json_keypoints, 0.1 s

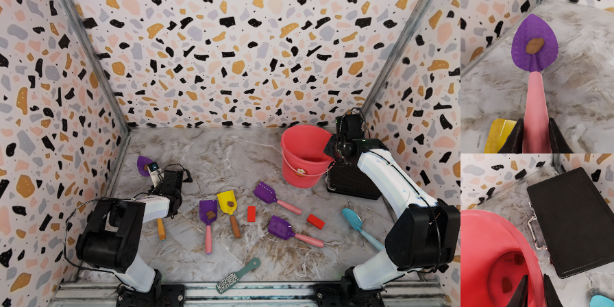R 421 -327 221, 61 -26 -75, -50 -86 -11, 16. L 368 338 76, 65 49 -57, 57 -82 -5, 21. Camera -138 67 871, 65 -1 -76, -1 -100 0
{"right": {"points": [347.2, -295.7, 310.2, 429.8, -311.7, 222.8, 411.8, -342.3, 218.7]}, "left": {"points": [289.8, 278.4, 145.1, 380.3, 320.6, 75.3, 356.5, 354.5, 77.4]}}

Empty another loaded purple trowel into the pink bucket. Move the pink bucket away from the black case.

{"right": {"points": [348.0, -295.7, 338.2, 432.7, -317.6, 255.5, 422.9, -334.7, 252.4]}, "left": {"points": [286.6, 281.8, 161.2, 375.5, 331.6, 96.9, 364.1, 348.0, 97.0]}}
